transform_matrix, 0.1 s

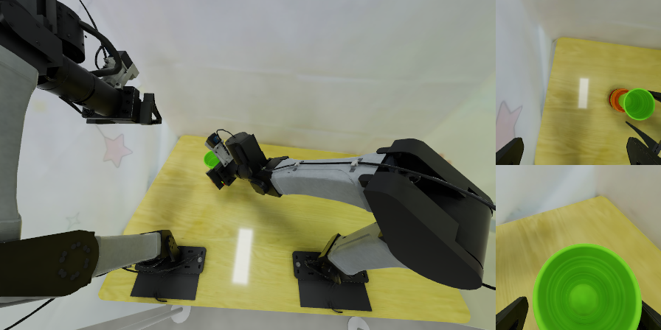R 272 109 115, 47 69 -55, 83 -56 0, 92. L 269 271 308, 48 -1 -88, -1 -100 0, 92. Camera -45 -15 575, 57 5 -82, 5 -100 -3
right matrix: 0.308 0.828 0.468 0.272 0.452 -0.560 0.694 0.109 0.837 -0.002 -0.547 0.115; gripper: 0.092
left matrix: 0.877 -0.012 0.481 0.269 -0.011 -1.000 -0.006 0.271 0.481 0.000 -0.877 0.308; gripper: 0.092

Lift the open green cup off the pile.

right matrix: 0.298 0.814 0.499 0.280 0.421 -0.581 0.697 0.116 0.857 0.003 -0.516 0.130
left matrix: 0.876 -0.012 0.481 0.269 -0.011 -1.000 -0.006 0.271 0.481 0.000 -0.877 0.308
